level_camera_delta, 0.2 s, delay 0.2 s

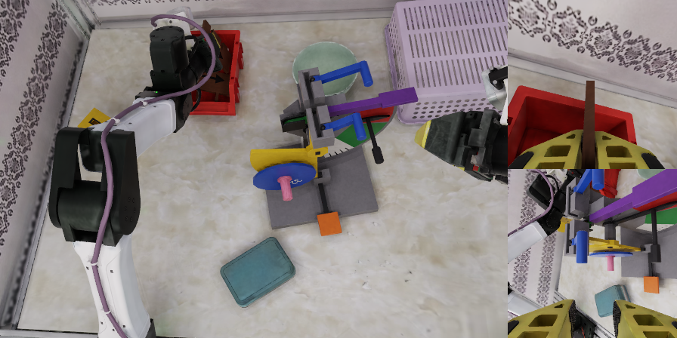R 152 547 271, -73 51 44, 61 79 9, 25. L -192 743 623, 20 41 89, 93 -36 -4, 5. Camera 853, -12 91 41, 99 13 0

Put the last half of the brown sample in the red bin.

R500500500500500500501 L504507495500503499495
